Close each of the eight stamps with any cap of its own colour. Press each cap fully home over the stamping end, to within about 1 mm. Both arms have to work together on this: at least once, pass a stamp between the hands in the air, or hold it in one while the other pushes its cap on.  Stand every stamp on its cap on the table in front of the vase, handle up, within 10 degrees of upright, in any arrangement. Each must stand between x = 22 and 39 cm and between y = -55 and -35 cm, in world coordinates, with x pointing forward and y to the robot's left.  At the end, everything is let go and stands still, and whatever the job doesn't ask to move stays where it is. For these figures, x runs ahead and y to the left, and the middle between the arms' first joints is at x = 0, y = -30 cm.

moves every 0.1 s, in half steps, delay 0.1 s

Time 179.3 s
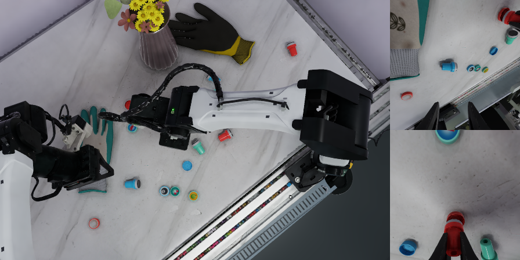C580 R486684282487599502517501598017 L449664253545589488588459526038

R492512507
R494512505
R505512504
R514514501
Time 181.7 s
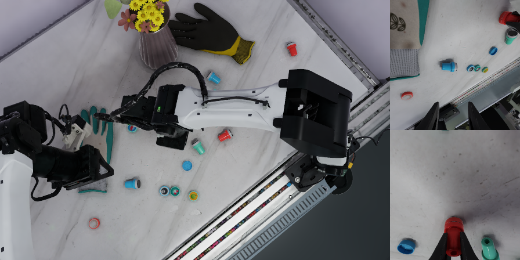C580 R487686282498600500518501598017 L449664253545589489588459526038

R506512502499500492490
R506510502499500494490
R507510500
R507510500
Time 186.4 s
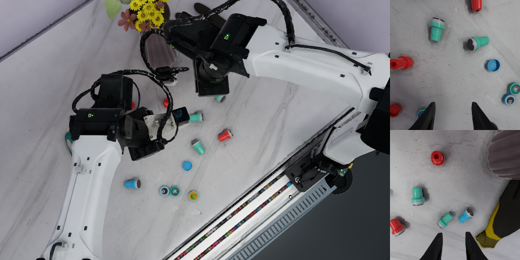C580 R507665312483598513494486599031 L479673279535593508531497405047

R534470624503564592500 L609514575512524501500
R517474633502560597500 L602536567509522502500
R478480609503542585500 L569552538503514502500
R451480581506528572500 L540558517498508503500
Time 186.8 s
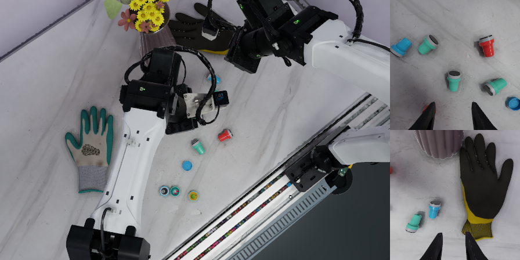C580 R521666331458587525537492592031 L498676292536593510516505401047

R439472544507510553500 L510536503
R452476524505502536500 L498514506
R470476513505500524500 L497502508
R478482506504500518500 L498500506
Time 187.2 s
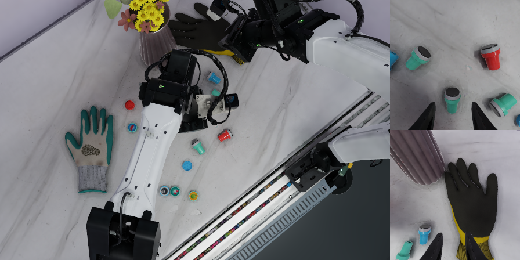C580 R516666338443577530546499589031 L502682292535593507513502401047

R483486502503500512500 L498500506
R486488502503500512500 L498500506
R492492501503500510500 L496500505
R494494501502500507500 L498500503
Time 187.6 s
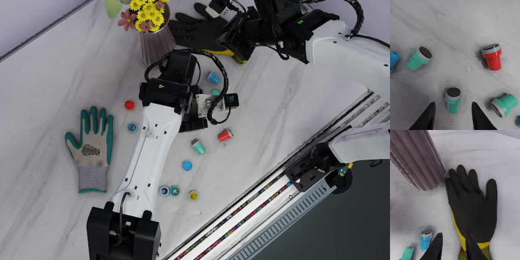C580 R515665338440574531546501589031 L502682292535593507513503401047

R497494500
R499492502
R500494500
R501496498
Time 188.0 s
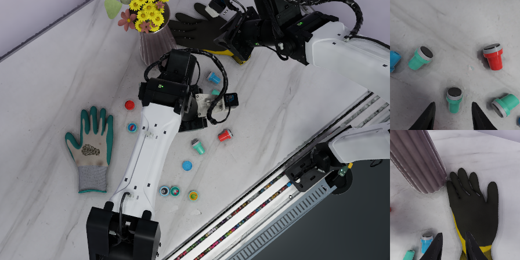C580 R514664339438572531546501589031 L502682293535593508513503401047

hold
R503496500
R503496500
hold
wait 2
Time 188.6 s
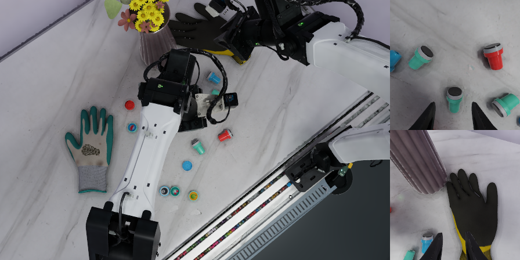C580 R514663339438572532546501589031 L502682293535593508513503401047

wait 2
L504520501497504500500
L512540501496508502500
L513550500494508501500
L515552496492508501500
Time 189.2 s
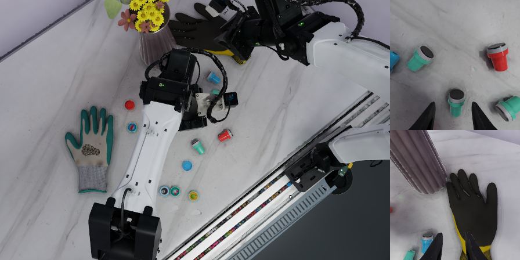C580 R514663339438572532546501589031 L502685294535593507512502401047

L514532495494506501500
L514514498
L511500496
L511496496
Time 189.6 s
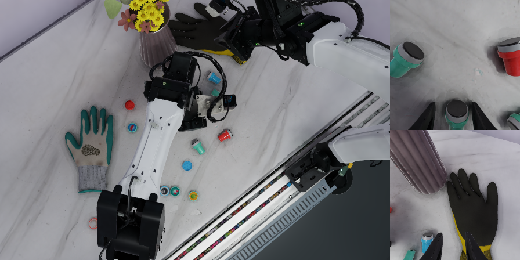C580 R514664338438572531546501589031 L502691294534594503512499401047

L511496496
L509498494
L510498493500504500465
L509498494500504500465
L508498496500504500481
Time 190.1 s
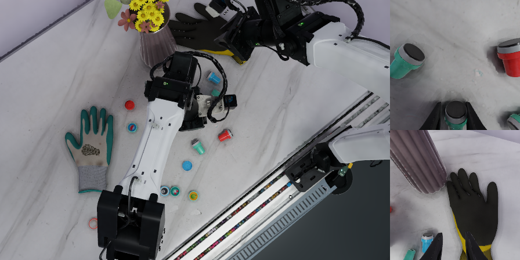C580 R514664338438572531546501589031 L503691294534594503511499401028

L504498495500502500489
L500498497500500500489
L498498499500500500489
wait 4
L494472498
L490446497
L480416493487466490490
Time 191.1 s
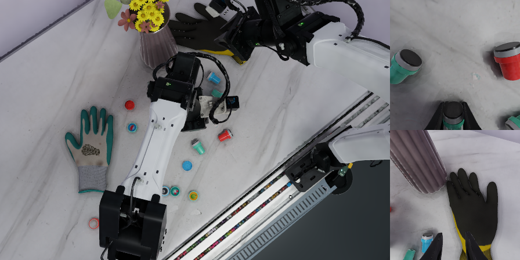C580 R514664338438572531546501589031 L504691293534594502509499400024

L471392485476430482490
R495488486513490492500 L459382471462400474490
R492476474528482486500 L451376463455382471490
R482458434547472478500 L452388454447374467490
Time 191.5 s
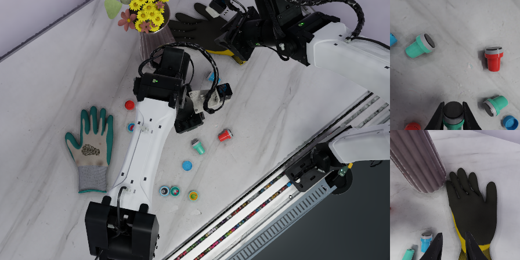C580 R514663338439572532545498589031 L499680291538592503537487408024

R474446402559464472500 L460406450438372466490
R470446384564462466500 L466420449432374464490
R473450389563468463500 L467426450428376463490
R482464401561474459500 L466428449425376463490
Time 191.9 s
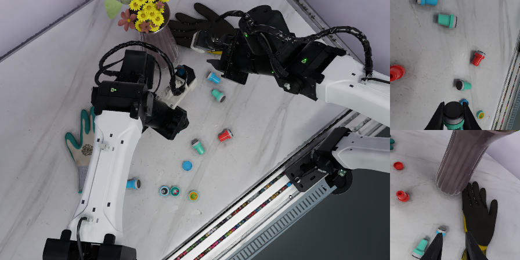C580 R507654320438568539522468592031 L491668284548587504578460452024

R489476409560480458500 L464424448422378464490
R491476416558484456500 L467424450418380463490
R489468419560486458500 L468426453415384463490
R482452418564484458500 L481444463426404469490
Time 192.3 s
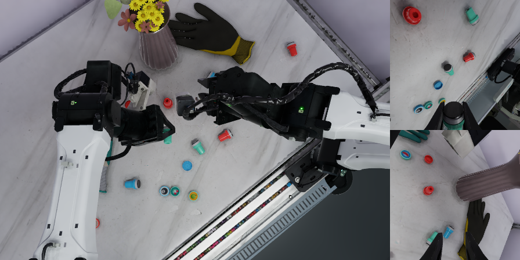C580 R503651301442568544497444583031 L485660278557582505581443510024

R474448415567484458500 L492458471438424473490
R473454409569482452500 L503470480459452481490
R474460405570482448500 L508476486475472486490
R471464405572482444500 L506476489487484490490
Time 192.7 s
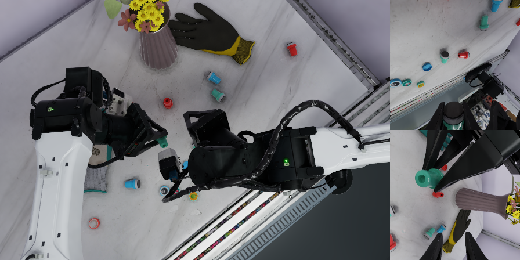C580 R495645279447564555467424556031 L482655274564577505560446559024

R471468405572482442500 L502478491493490492490
R470490430575480434500 L502480491496492495490
R469510454577478428500 L500480493498494496490
R479522504561486446500 L500482493500494497490
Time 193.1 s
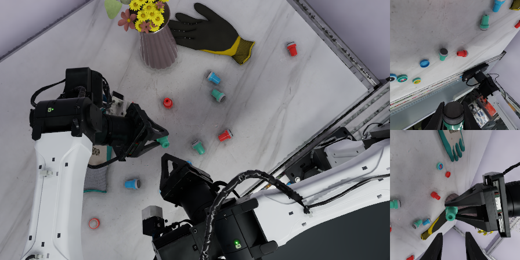C580 R486642259454559567438425524031 L482655274566575505556447564024

R485522539542492464500 L498486496
R496504545526498482500 L500494497
R496496532517500490500
R498492513512498497500 L500504500
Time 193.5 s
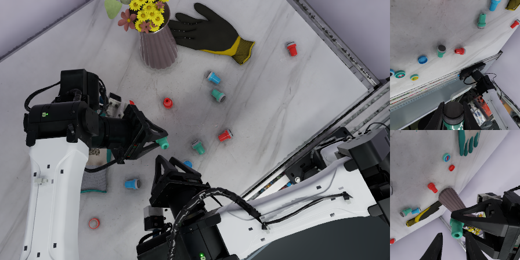C580 R484647262462554575424436508031 L482652273566575506554446565024

R498494506508498499500 L499504502
R498494506508500499500 L499504502
R501492506508500499500
R501494506507500500500
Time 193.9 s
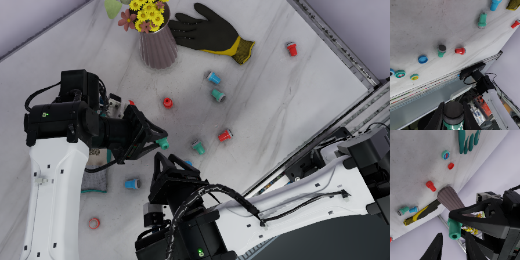C580 R484647263462554575423436507031 L482652273566575506554447565024

R499496504
hold
hold
hold
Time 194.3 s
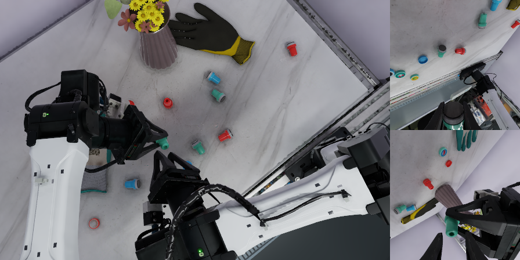C580 R484646264462551577424435505031 L482652273566575506554447565024

hold
hold
R503502502498500499500
R507502508497498498500
R505504514
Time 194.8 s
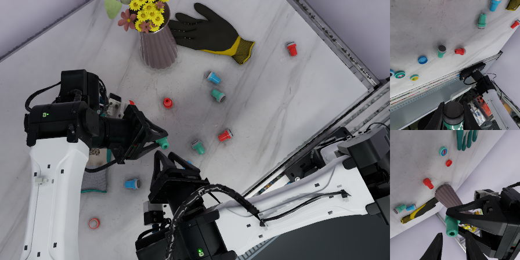C580 R484646264462551577423436504031 L482652273566575506554446565024

R500504517494496501500
R491504521492498504500
R485504524491498506500
R485502514491498506500
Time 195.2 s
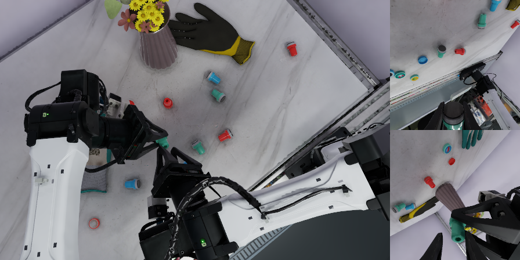C580 R485648267462551578422438503031 L482652273566575506554446565024

R489500502492496504500
R492496494492496504500
R495494494492498504500
R496494495491498506500
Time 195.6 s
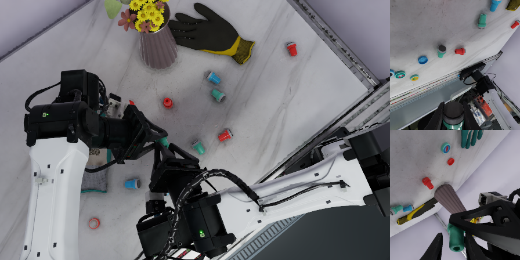C580 R483649269462551577422438502031 L482652273566575506554446565024

R498494493491498506500
R498496496492500504477
R500498497495500504477
R498502499497500500488
